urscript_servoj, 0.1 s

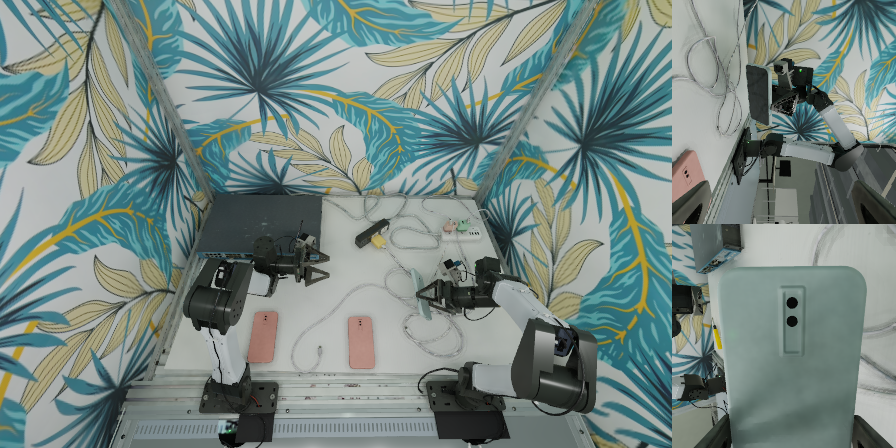R joints -14 77 41 -49 -54 -6, 238 -223 110, 23 78 -59, 1 -61 -79, 74. L joints -10 109 41 66 83 -89, 314 78 162, -6 -100 -1, 3 -1 100, 92. Camera -106 59 897, 62 -2 -78, -1 -100 1
servoj([-0.2425, 1.3485, 0.7184, -0.8531, -0.9408, -0.1097]) # right
rq_move(52) # right
servoj([-0.1766, 1.9015, 0.7199, 1.1494, 1.4562, -1.5465]) # left
rq_move(2) # left

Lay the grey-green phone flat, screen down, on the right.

servoj([-0.3682, 1.3082, 0.7380, -1.1111, -0.8220, -0.3613]) # right
rq_move(91) # right
servoj([-0.1740, 1.8929, 0.7185, 1.1317, 1.4644, -1.5339]) # left
rq_move(0) # left
